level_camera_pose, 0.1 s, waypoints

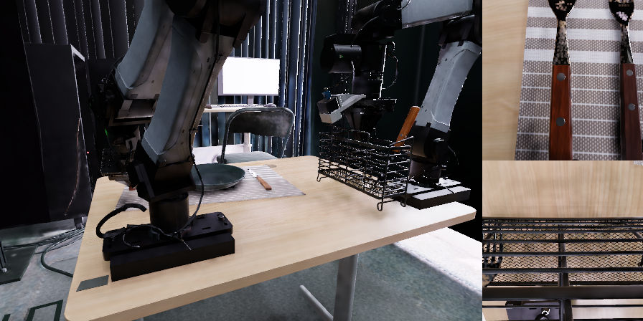R 269 98 605, 1 100 1, -36 0 93, 1. L -252 203 612, -20 77 61, 96 3 28, 14. Camera 249, 0 24 97, 100 0 0
R567525401501600501464500593001 L437551403480577561596503528014

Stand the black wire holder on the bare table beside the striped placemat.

R568528401502600501463500593000 L437551403480576562596503527000
